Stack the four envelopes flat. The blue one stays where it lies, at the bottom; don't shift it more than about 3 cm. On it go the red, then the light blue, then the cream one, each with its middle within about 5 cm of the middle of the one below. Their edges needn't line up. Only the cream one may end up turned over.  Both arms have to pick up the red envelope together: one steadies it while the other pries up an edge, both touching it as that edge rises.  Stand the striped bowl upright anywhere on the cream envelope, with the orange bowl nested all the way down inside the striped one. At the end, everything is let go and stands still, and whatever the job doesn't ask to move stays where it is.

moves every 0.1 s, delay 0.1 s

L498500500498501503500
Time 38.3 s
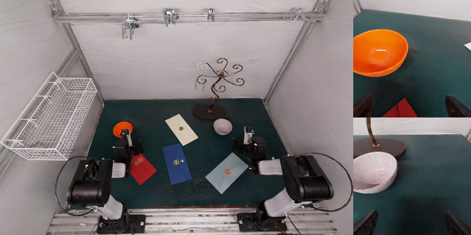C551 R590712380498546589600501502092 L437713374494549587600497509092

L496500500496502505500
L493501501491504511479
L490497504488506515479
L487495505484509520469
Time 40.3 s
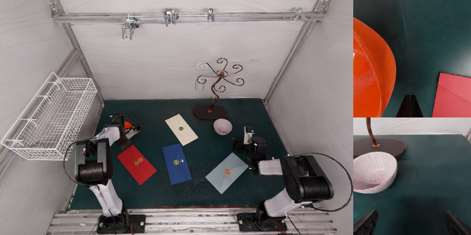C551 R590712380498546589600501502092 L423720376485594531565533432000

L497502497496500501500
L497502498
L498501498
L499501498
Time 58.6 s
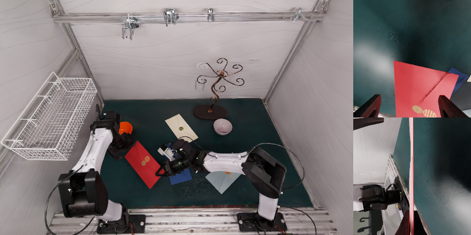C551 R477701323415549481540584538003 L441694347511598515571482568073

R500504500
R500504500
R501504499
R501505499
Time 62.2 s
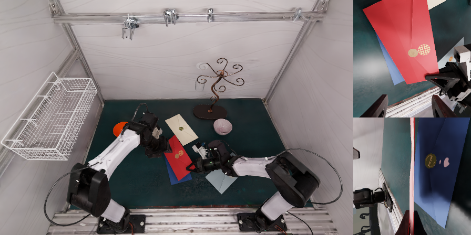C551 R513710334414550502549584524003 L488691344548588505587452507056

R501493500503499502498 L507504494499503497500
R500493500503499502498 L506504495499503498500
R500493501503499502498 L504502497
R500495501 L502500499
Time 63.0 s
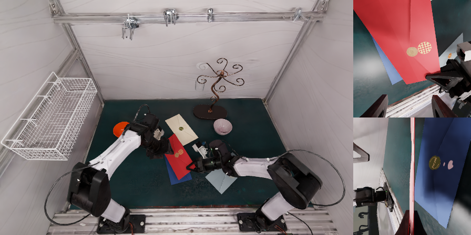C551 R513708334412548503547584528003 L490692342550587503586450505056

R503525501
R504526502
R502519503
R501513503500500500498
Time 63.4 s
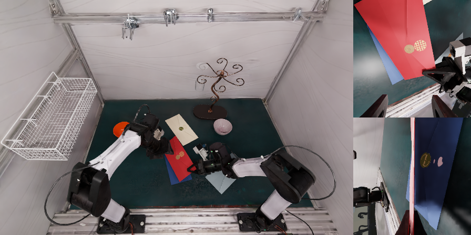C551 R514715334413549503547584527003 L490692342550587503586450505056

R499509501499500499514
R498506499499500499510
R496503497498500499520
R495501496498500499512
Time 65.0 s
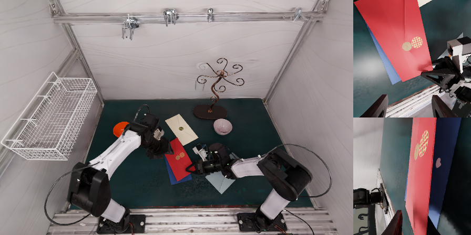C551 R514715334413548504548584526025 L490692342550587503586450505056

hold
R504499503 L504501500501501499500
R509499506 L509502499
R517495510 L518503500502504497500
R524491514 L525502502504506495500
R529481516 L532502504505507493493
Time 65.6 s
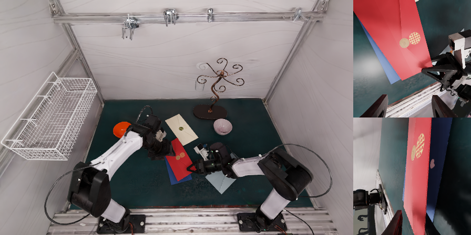C551 R517715337413550505550583524025 L493694341551586501586449500056

R530473514501496501500 L537502504505509491493
R530473509496501495506 L541501504505510489494
R530478503491506489506 L542500504506510489500
R534487499485513482511 L543498504507511488495
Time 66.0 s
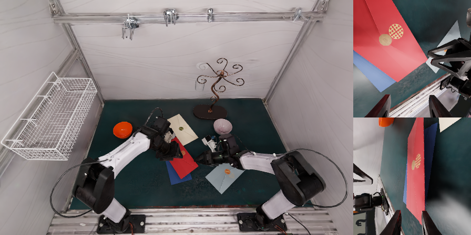C551 R526706345415551510552582523030 L504696340555583498583445489047

R540497500482519476508 L544497504507511487500
R547506501478525472512 L544498505507512487495
R551511501476528470508 L544498506507512487500
R554515500475531468512 L545497506508513487495
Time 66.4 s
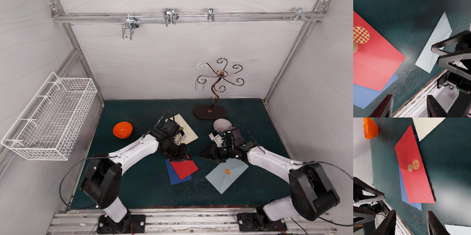C551 R535702348430569517571571501045 L515699339561579494576439478041

R555516500475532467508 L546493507509513486500
R557518499476533466512 L547492508511514485500
R558522498475534466508 L547492509511514484500
R559528496474535465507 L546496508510514484500
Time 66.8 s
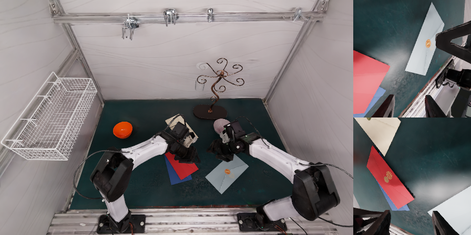C551 R547704352459589520583546468060 L527702338566574489567435466038

R560529494474535465500 L545499508510513484500
R555527493477532468500 L540500508509512485500
R550524492480529471500 L535499508509511486500
R541520491484523476500 L529496509508509487500
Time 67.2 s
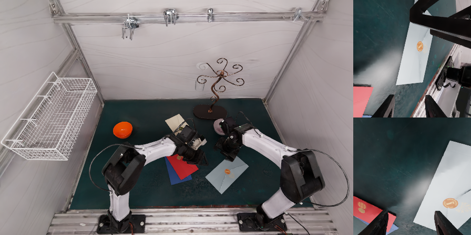C551 R560712354490599510577514438063 L536708338570569484558431456038

R534516490486518480500 L524494508508507489500
R527512490489513485500 L519492508506505490500
R522508490491510488500 L516490507505504491500
R518505490493507491500 L513489507504503493500
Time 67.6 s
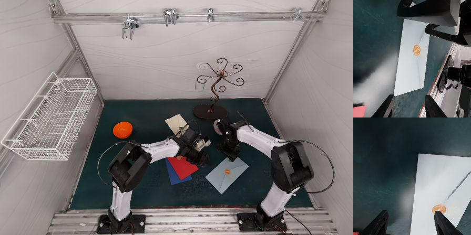C551 R565716354503600503569500428063 L539709338573567483553430451038

R515503491494505493500 L511490507504503494500
R513503491494503495500 L511490506504502494500
R512503491494503495500 L510490506503502494500
R512503491494502495500 L510490506503502494500
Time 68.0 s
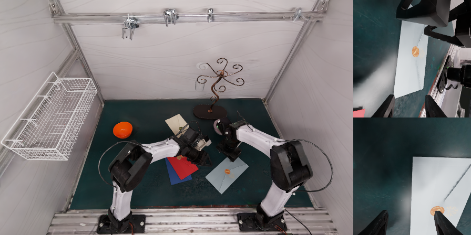C551 R566716354506600502567498426063 L540709339574566484551430450038

R510502492495502496500 L508492505502502495500
R507501494496501497500 L505494504502501497500
R504500496 L502496502
R501500498
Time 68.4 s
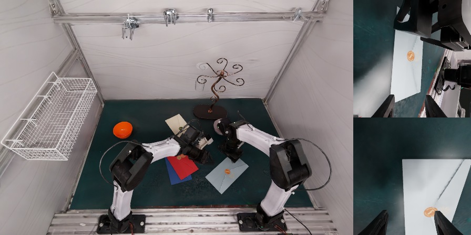C551 R569716352509600498566492425063 L542707340576563484548429448038

hold
hold
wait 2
R498506502502500501500 L500501500500502500500
R497512504503501502500 L499501499500505500500
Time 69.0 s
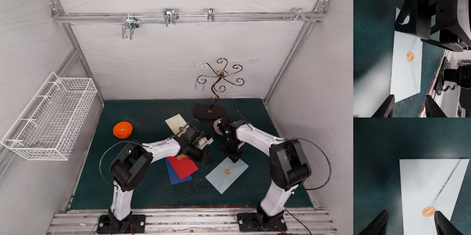C551 R569716352510599497565491425063 L543707340576563484547429447038

R497517503503501502500 L500502501499505500500
R498522500 L499505501499504501500
R498520499 L498507499498502501500
R498518499501500501500 L497508500
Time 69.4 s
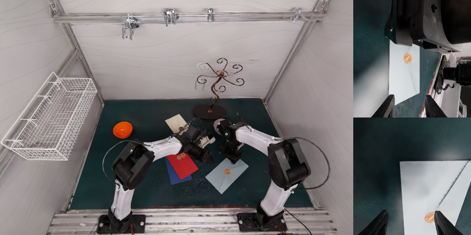C551 R569721352509600498565492424063 L544706341576562481544429444038

R498515499 L497508500
R499514497 L497510500
R500514493499499501500 L498510500
R501514491498499501500 L498510500
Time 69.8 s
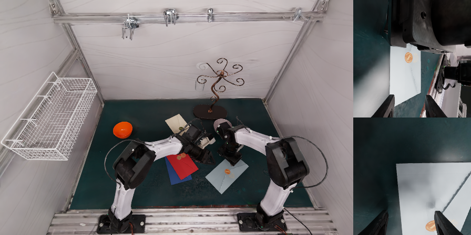C551 R569724351509600498565492424063 L544708341576562480544429445038

R502515490497499501500 L498511500
R503516488497499501500 L498513499
R506515484496499500495 L498514498
R509515480494499499495 L497516497
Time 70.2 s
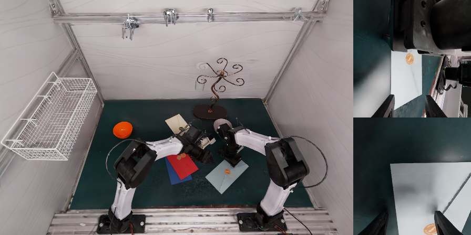C551 R569725351509600499565493424061 L545709341576562481543429444038

R511515478493499499491 L496518496
R513514474492499498494 L495519496
R514513474493499498491 L496519496
R513513475493499498494 L496519495
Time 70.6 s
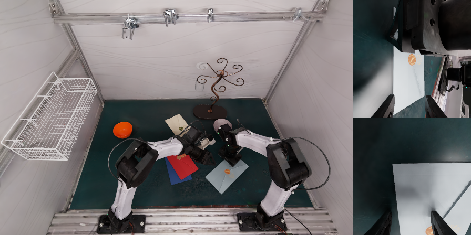C551 R569726351507600501564497424050 L545711341576562481543429444038

R511513478494499500492 L496518495
R508513482496499501495 L496518495
R505512486499499504493 L496517495498499502500
R503512489502498506494 L496517495498499502500
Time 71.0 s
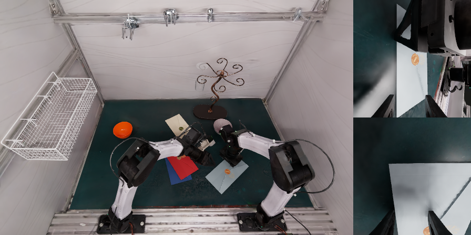C551 R570725350505600504565500424043 L545714341577561481543429443038

R501511490505498509494 L496517494498499502500
R500509491508498511500 L497517494497499503500
R500508490510498513494 L497517494497499503500
R500508489512497514500 L497516494497499503500
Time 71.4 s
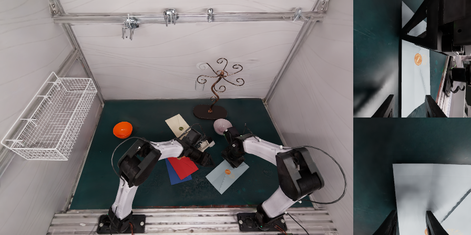C551 R570724350494599516564516424037 L545716341577561481543429443038

R501507487512497515495 L496514494497499503500
R502507485512497514500 L496513493497499503500
R503508483510497513495 L496513493497499503500
R504510480509497512500 L496513493497499503500
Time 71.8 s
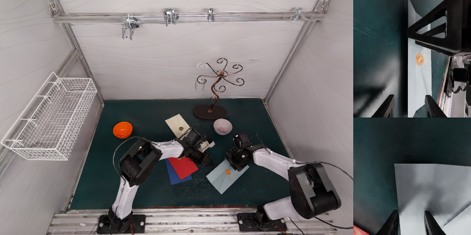C551 R570723350479592534559540429034 L545717341577561481542429443038

R506513477506497510500 L497513492497498503500
R507515474504498508500 L499513491497498503500
R505515476500498504500 L502512488497498503500
R505516476495497500500 L505511486497497503500
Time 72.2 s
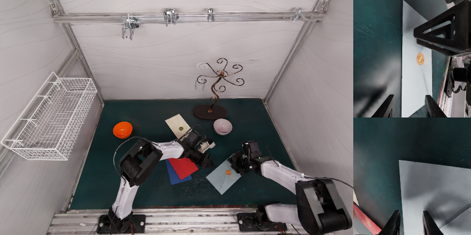C551 R572722348470584544553553434030 L546717340577561481542429443038

R504517477492497498500 L507511483497497503500
R503517478492497498500 L508511482498496503500
R503517478492497498500 L509509481498496503500
R503517478492498498500 L510508480498496503500
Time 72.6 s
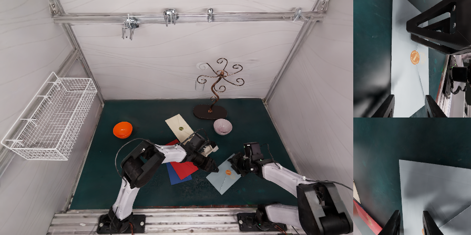C551 R572722348470584545553554435030 L550719334576561479542429444038

R503517478492498498500 L508506483499497503494
R503517478492498498500 L506506486499497502494
R503516478492498498500 L499508495500497502481
R503516478492498498500 L494511501499497502484
